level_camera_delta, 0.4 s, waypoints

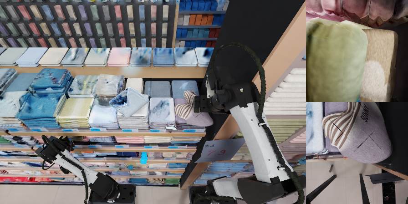R 226 521 398, 3 88 48, 100 -1 -5, 93. L -572 934 474, -27 13 95, -10 -99 11, 62. Camera 1072, 0 77 64, 100 0 0

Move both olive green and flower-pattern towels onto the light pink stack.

R500500500 L496489484503505506501
